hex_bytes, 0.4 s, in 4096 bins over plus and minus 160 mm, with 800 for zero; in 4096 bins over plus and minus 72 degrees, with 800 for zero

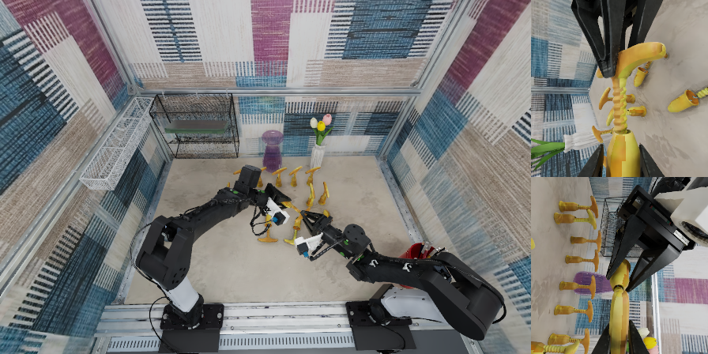R 127 691 389, -71 3 70, -4 -100 0, 12. L 70 691 440, 86 49 15, -41 83 -39, 28. Camera 883, -1 78 63, 100 1 0

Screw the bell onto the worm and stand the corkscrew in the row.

7FD8018017FE7FEB3AFFF8048008098047FE804FFF
